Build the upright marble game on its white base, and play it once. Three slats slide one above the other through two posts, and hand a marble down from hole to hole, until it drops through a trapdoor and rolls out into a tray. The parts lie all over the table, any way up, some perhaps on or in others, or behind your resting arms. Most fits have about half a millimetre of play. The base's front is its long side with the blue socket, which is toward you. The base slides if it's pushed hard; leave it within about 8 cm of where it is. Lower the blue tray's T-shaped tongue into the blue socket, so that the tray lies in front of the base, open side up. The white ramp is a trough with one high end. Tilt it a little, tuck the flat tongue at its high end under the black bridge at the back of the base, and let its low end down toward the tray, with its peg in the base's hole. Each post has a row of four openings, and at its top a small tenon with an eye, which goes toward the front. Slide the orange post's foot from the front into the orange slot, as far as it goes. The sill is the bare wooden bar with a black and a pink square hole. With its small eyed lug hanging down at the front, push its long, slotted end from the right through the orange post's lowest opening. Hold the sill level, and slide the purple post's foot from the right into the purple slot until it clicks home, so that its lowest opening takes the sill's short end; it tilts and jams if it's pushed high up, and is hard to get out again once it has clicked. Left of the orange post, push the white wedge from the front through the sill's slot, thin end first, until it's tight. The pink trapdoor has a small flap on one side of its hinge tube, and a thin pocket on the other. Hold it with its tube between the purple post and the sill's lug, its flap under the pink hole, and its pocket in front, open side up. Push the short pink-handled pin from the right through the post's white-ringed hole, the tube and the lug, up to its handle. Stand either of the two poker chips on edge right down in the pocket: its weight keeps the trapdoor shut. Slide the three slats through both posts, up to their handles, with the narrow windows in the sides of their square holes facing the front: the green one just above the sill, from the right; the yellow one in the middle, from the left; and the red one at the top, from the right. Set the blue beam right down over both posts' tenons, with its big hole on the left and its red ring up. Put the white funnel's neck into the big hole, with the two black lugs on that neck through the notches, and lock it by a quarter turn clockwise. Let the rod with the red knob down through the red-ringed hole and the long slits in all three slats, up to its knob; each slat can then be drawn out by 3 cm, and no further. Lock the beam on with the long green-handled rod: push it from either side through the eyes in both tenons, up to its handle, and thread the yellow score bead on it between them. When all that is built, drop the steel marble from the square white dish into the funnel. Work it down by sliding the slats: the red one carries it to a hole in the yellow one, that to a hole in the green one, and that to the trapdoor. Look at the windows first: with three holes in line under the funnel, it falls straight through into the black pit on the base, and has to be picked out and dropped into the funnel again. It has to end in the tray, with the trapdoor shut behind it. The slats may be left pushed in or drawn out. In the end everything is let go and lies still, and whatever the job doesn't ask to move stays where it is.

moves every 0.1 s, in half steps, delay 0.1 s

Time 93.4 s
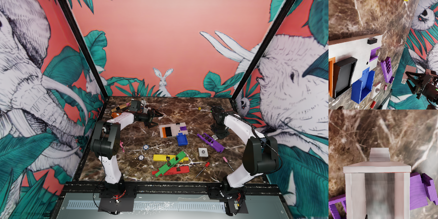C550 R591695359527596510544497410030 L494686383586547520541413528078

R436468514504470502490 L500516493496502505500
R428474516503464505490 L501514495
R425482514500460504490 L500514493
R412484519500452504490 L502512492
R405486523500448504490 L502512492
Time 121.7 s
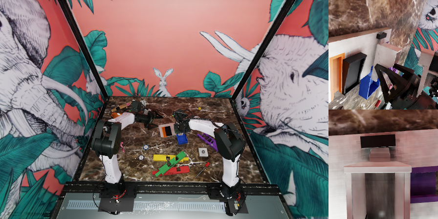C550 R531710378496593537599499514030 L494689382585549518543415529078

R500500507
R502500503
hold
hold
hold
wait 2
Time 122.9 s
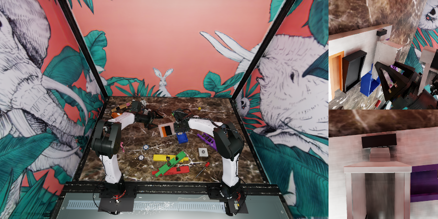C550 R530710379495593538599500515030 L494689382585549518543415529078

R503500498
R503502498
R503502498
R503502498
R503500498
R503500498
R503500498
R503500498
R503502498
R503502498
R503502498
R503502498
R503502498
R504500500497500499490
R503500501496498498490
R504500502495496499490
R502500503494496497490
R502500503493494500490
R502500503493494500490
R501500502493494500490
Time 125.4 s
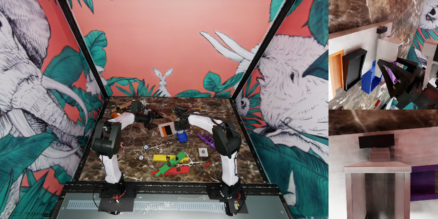C550 R531709381495595530598499520030 L494689382585549518543415529078

R498502501493494500490
R497502499493492500490
R496502498493494500490
R497500495496496500490
R497500495
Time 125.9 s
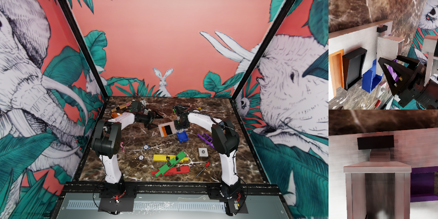C550 R531709382495596527598499522030 L494689382585549518543415529078

R497502495
R496502493
R497502495
R496502493
R496502493
R497502495
R497502495
R496502493
R497502495
R497502495
R497502495
R497502495
R496502493
R497502495
R497502495
R497502495
R497500495
R497502495
R497502495
R497502495
R497502495
R497502495
R496502498498496501490
R497502499497494499490
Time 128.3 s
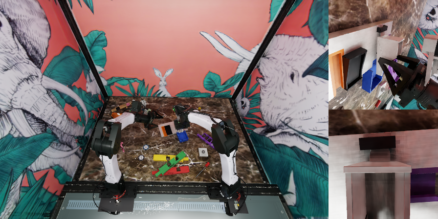C550 R531709382494596527597500523030 L494689382585549518543415529078

R498502501497494499490
R499502503497492499490
R499502503497492499490
R499500503497492499490
R498500501497494499490
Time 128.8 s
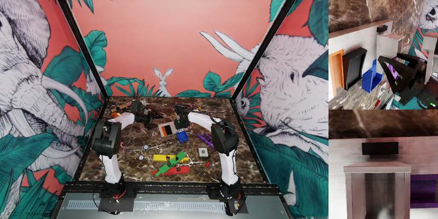C550 R530710384493596526596500527030 L494689382585549518543415529078

hold
R500498496
R499498494
R499498494
R499498494
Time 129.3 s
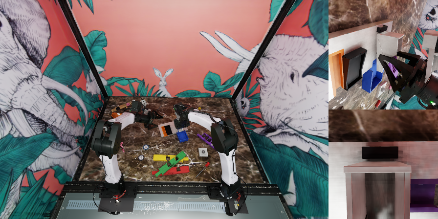C550 R530710384493596526596500528030 L494689382585549518543415529078

R499498494
R499498494
R500498496
R500500496
R500500496
R500500496
R500500496
R500500496
R500500496
R500500496
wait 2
R501502497503500501490
R502504496505502501490
R502506496511502503490
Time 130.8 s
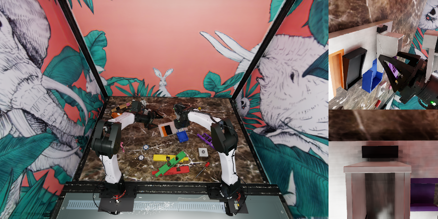C550 R530710384493596526596499528030 L494689382585549518543415529078

R505506497514502504490
R504506495514502504490
R504506495513502502490
R504508495513502502490
R504508495514502501490
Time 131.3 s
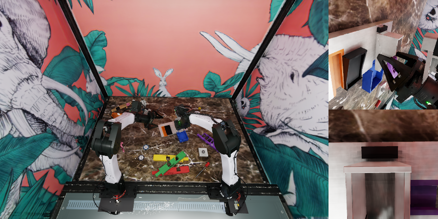C550 R531711384490594531596501528030 L494689382585549518543415529078

R502506496512502500490
R502506496509502499490
R502504496
R502504496
R500500500500500500490
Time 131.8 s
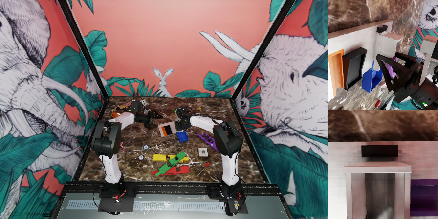C550 R531711384489593535596501528030 L494689382585549518543415529078

hold
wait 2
R500500500500500500514
R500500500500500500512
R500500500500500500509
hold
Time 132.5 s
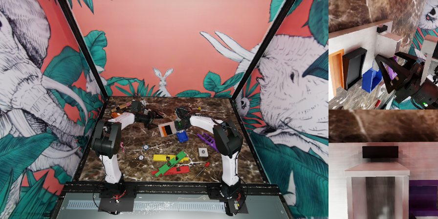C550 R530711384489593535596501528041 L494689382585549518543415529078

R502504499
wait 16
R502502499500500500494
R502502499500500500494
R501502497500500500488
R501502497500500500488
R501502497500500500488
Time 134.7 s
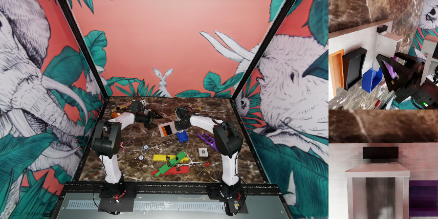C550 R530711384489593535596501529031 L494689382585549518543415529078

R502502499500500500488
R502502499500500500494
R501502497500500500494
R501502497500500500494
R501502497500500500504
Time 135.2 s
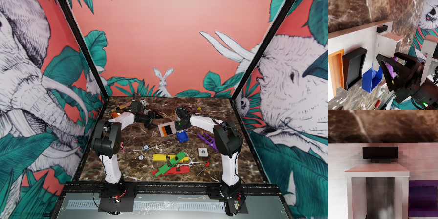C550 R530711384489593535596501529030 L494689382585549518543415529078

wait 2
R501502495500506500500
R501502490500512500500
R501502486500516500500
R501502481499520498500
R501502478499526498500
R502502476497528499500
R503502473497530502500
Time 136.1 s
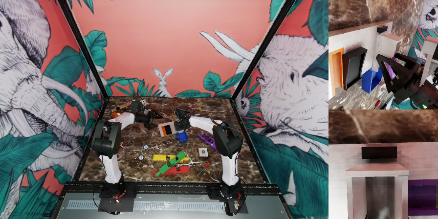C550 R530711384491592537597500523030 L494689382585549518543415529078

R503502470497530502500
R505502469496530500500
R505502469496530500500
R504502467494530501500
R506502466494532501500
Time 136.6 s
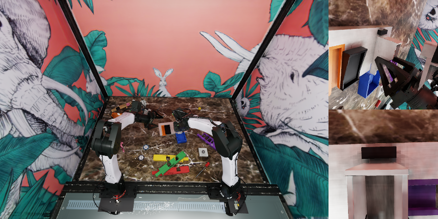C550 R530711382495592539599500511030 L494689382585549518543415529078

R506502471494526501500
R507502473493520500500
R506502475493514500500
R506502478493512500500
R506502478495510499500
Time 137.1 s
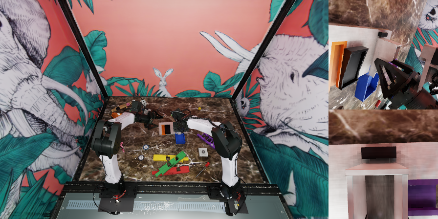C550 R530711381498592540600500503030 L494689382585549518543415529078

R506502478495510499500
R506502478495510499500
R506502478495508499500
R506502478493508500514
R506502478493508500513
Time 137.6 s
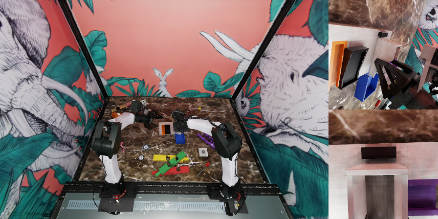C550 R530711381499592540600501502032 L494689382585549518543415529078

R504500479495506499508
R501496486
R500494488
R501494490
R501494490
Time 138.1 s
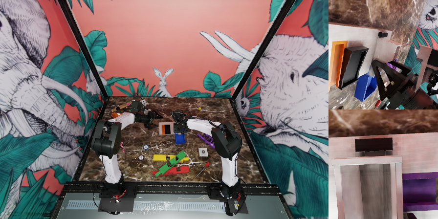C550 R530712379500593538600500500042 L494689382585549518543415529078

R499494491
R501492495
R501490497
R502490499
R502490499
R502490499
R500490500
R500488500
R501488502
R500488500
R500488500
R501488502
R501488502
R500488500
R500488500
R500488500
R501488502
R500488500
R500488500
R501488502
R501488502
R499488503
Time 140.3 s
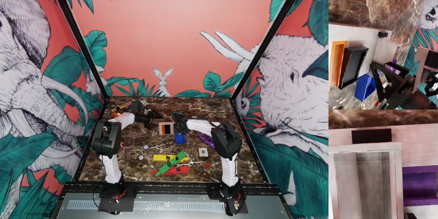C550 R530713378500593536600500500042 L494689382585549518543415529078

R499488503
R499488503
R500466493 L481500507500488512460
R500442484 L461502513497478523460
R500422477 L444500519496466533478
R499410475 L433494521496460537500
R501432486 L426490525497456539500
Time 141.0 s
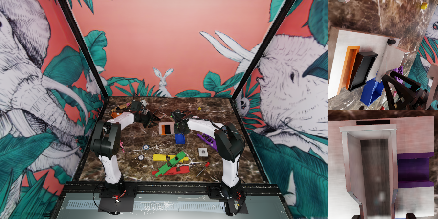C550 R530707374500593536600500500042 L491691384578557523549420534039

R501456497 L420494526496454540500
R504480502 L417498525492452542500
R501486506 L417496528493452543500
R501486509 L418488530496452544500
R499484510 L417482528498452543500
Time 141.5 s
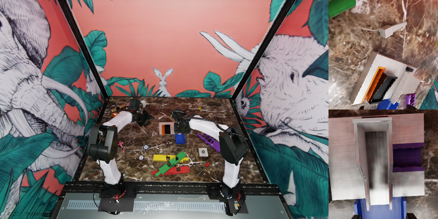C550 R531702372500594535600500500042 L480692387555575537556434550039

R498484513 L416482526499452542500
R498484513 L415482525498452543500
R498484513 L415480522498452543500
R498484513 L418480523498452543500
R498484513 L418490518496452544500
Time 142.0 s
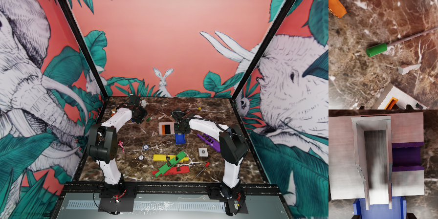C550 R531702372500594535600500500042 L467690393525585546556448565039

R498484513 L417500516494452545500
R498484513 L414510516490450546500
R497486511 L413510514490450546500
R498490508 L412506512491450547500
R500494504 L412502508491450547500
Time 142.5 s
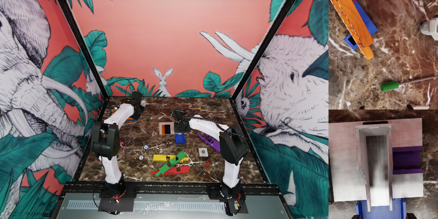C550 R530701373500593537600500500042 L455689398493588546548462579039

R499496503 L413500507491452547500
R499496503 L412500505491452547500
R499496503 L412498501490452550500
R499496503 L411496499490452550500
R499496503 L415496497492454549500
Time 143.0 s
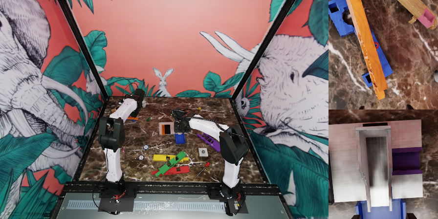C550 R531700373500593537600500499042 L443689403462585537533474591039

L419494492491458545500
L427494487489464541500
L443492482490474531500
L448492482491476528500
L449492481490478527500
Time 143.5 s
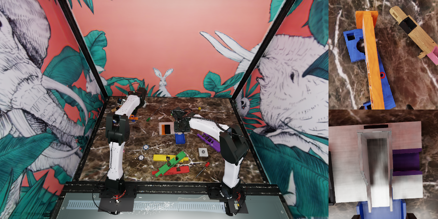C550 R530700373500593537600500499042 L435690406442577527519481596039

L452492489493480527500
L452496486490480527500
L453496483490482527500
L452494486490482527500
L458494483491484524500
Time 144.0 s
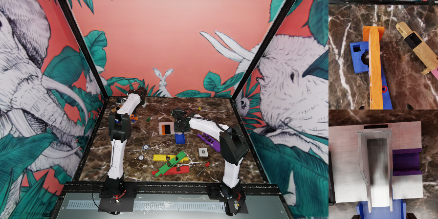C550 R530700373500593537600500499042 L431689407434573521512482598039

L465494484491488519500
L472496479491492517500
L475494482490494515500
L475494485492496514500
L476496486492496514500
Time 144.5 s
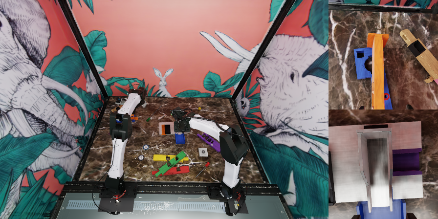C550 R530700373500593537600500499042 L429689406431571518508483598039

L476496486492496514500
L476496486492496514500
L476496486492496514500
L476496486492496514500
L476496486492496514500
L480498489494496513500
L486498492496498509500
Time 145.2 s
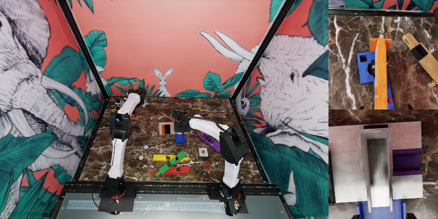C550 R530700373500593537600500499042 L427689405428568515507486599039

L495498496
hold
hold
hold
hold
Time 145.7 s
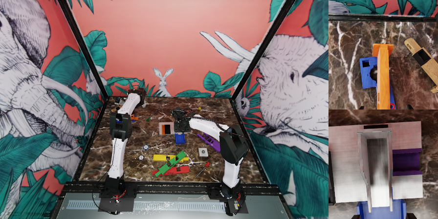C550 R530700373500593537600500499042 L426688405427567514507487599039

L477520504489500497500
L455538510478498494500
L439552515471498494500
L451548508473500493500
L469544495477504493500
L483532494486506492500
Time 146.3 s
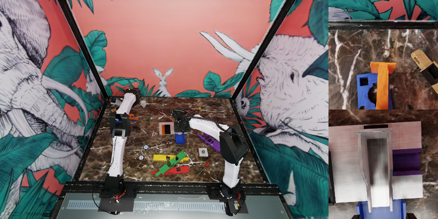C550 R530700373500593537600500499042 L415695407426567505503496600039

L488530500492508491500
L487526505499506491500
L484514512504504491500
L490496515509504492500
L496488516511504491500
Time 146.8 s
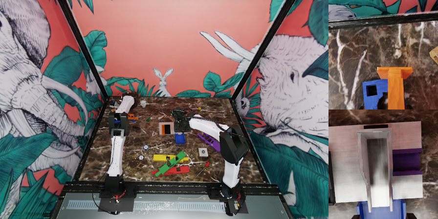C550 R530700373500593537600500499042 L411703405426568500505505600039

L498490513509504492500
L496486514511504491500
L494484513511502491500
L491484512511502491500
L495480512509502492500
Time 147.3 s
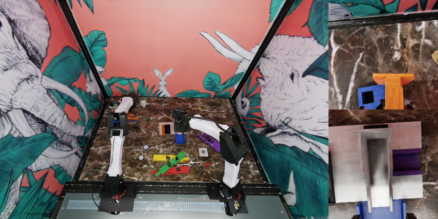C550 R530700373500593537600500499042 L409706406427568501505505600039

L500480512509504492500
L503478510508504493500
L505478509508504493500
L505478509508502493500
L507478508508502493500
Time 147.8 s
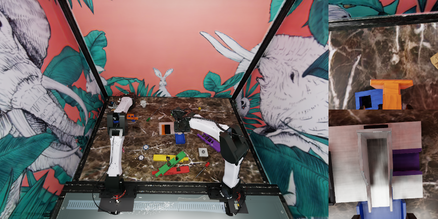C550 R530700373500593537600500499042 L408707406427568501505504600039

L505478509508502493500
L505478509508502493500
L505478509508502493500
L507478508508502493500
L507478508508502493500
L504478507508502493500
L504478507508502493500
L504478507508502493500
L504478507508502493500
L504478507506502494500
L503478505507502496500
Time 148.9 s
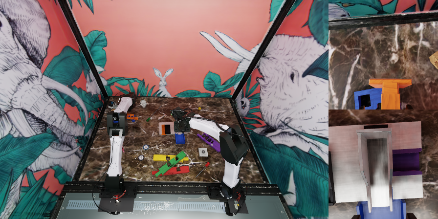C550 R530700373500593537600500499042 L409707407427569502506503600039

L503478505507502496500
L503478505507502496500
L504478507507502496500
L504478507507502496500
L504478507507502496500
L504478507507502496500
L504478507507502496500
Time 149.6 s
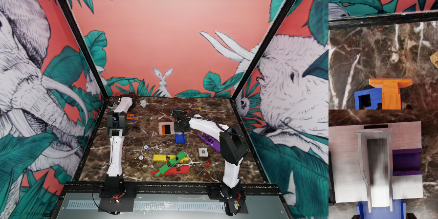C550 R530700373500593537600500499042 L409707407428569502506503600039

L503480505507500496500
L502486503505500497500
hold
hold
L500506500
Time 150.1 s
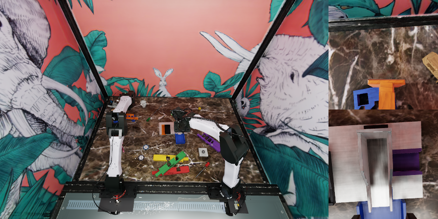C550 R530700373500593537600500499042 L409703408428570504506500600039

L500504500499500498462
L500504500499500498462
L500504500499500498484
L500504500499500498487
L500504500499500498487
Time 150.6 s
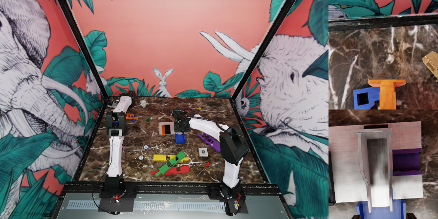C550 R530700373500593537600500499042 L409703408429570505506500600014

L500504500499500498487
hold
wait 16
R499494491507494500500 L500474493
R498488485513488502500 L500444484
R497482479520480502500 L500416477
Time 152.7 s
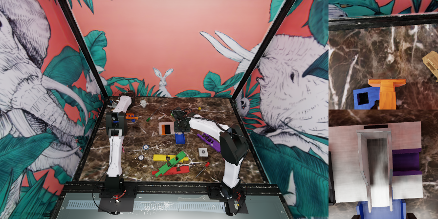C550 R531700373500592538600500500042 L409703407430571504506501600014

R491482484519482501500 L498414480
R485478486524476502500 L524420474504506491490
R484478484529470502500 L551436465501512478490
R488484484526474501500 L550454466500512479490
R485476486529472502500 L565464469498516473490
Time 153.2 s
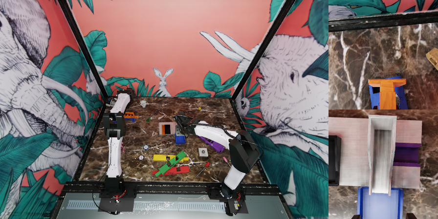C550 R531697367494588547599501511042 L412695403435576504508502600014

R481470488534470503500 L579478468498518469490
R486480488529474502500 L566484470496516474490
R483474487532472502500 L572478469499516470490
R480470489534468503500 L577474469500518465490
R484478489529474502500 L562476471500516472490
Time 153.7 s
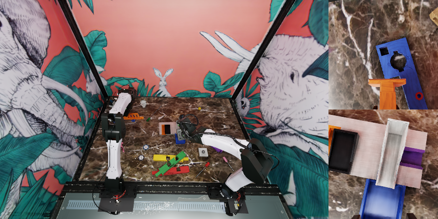C550 R531693363484579559596500526042 L424694397451587506517503598014

R482472485530472503500 L572474472501518469490
R479468484534468503500 L580476470500518465490
R482476485529474502500 L567482472500516472490
R478470483530470503500 L572478469500516468490
R476466484534468506500 L577478466500518465490
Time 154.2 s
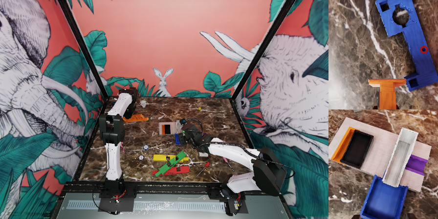C550 R530689358474569567591495541042 L437692392471595507527501596014

R481476483528472504500 L564480471500516472490
R478472478531470505500 L574478468500518468490
R472466477534466506500 L582478466499518463490
R475472477528470504500 L567480468499516470490
R474466476531468505500 L573478466501516467490
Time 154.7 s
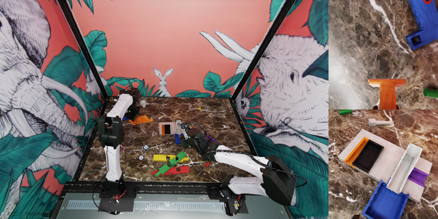C550 R530685354463558573584489553042 L449691386492600506535498594014

R471464475534466506500 L581476464499518463490
R476474475526470505500 L568480469501516469490
R475470473529468506500 L577478469501518467490
R473464470534464506500 L583478463501518462490
R477470472528468504500 L568480469502516468490
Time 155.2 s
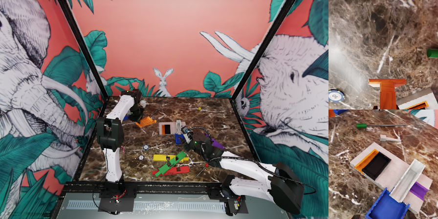C550 R529681350451546574576481562042 L461690381511599502542493590014

R476466470531466505500 L577476469502516464490
R474462467534464506500 L584476469503518461490
R478472471528468504500 L570478473501516467490
R479468468531466505500 L579476468502518464490
R478464467534464506500 L585474466502518460490
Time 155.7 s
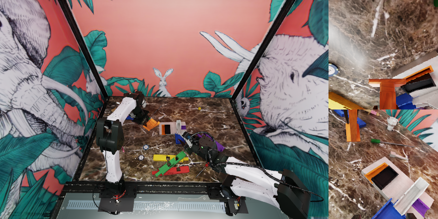C550 R527677345438534571565472570042 L473689375531595497549487586014

R482472469529470506500 L570476468503514466490
R484478481522478506500 L579472468501516462490
R488484491514486504500 L585470466501518458490
R490490494509490504500 L572474472502514464490
R492494495506492503500 L575474465501516462490
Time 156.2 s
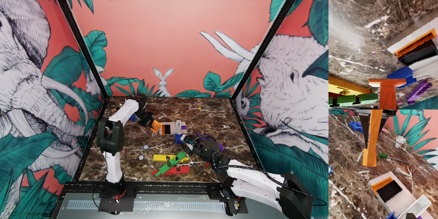C550 R525673342429525566557465574042 L485688369548587491553480583014

R494496497506494503500 L571472467503514461490
R494496497505494501500 L571470470503514461490
R495498496505496501500 L556470477503512470490
R495498496504496502500 L550470482505510474490
R495498496504496502500 L543474482504508475490
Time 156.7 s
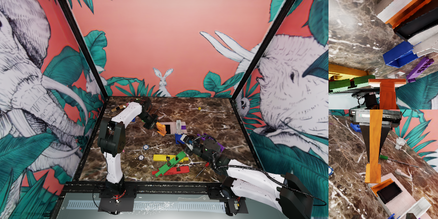C550 R525673342429525566556464575042 L495687365561577485554472579014

R496498498504496502500 L542476480502508476490
R496498498504496502500 L539476479503508477490
R495498496504496502500 L537474483504508479490
R495498496504496502500 L534476482503508482490
R495498496504496502500 L531476482503508482490
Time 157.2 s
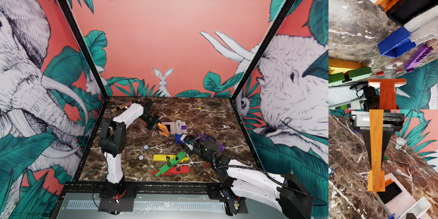C550 R525673342429525566556464575042 L501686363568571482554468578014

R496498498504496502500 L531478482502506483490
R496498498504496502500 L527482482503506485490
R495500496504496502500 L521482485502504487490
R495500496504496502500 L518482487503504489490
R495500496 L515482489503502489490
